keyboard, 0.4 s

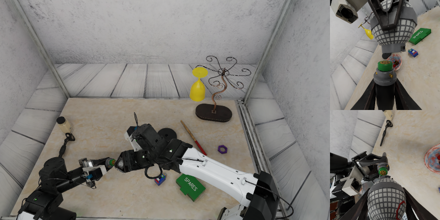R -150 641 307, -76 64 10, 61 65 46, 64. L -230 690 331, 76 28 59, 32 62 -71, 31. Camera 895, 0 75 66, 100 1 0

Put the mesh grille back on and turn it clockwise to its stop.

R> a1 x10 L> x15
